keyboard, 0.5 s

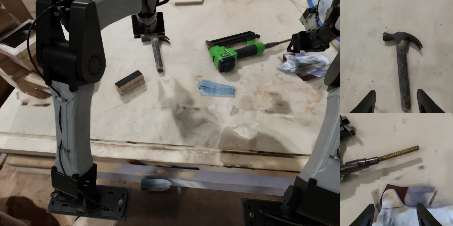R 471 506 639, -4 82 57, 100 1 5, 61. L -94 420 650, -8 79 61, 99 2 11, 58. Camera 560, -4 82 57, 100 5 0

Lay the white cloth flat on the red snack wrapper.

R> a2 r68 s45 k4
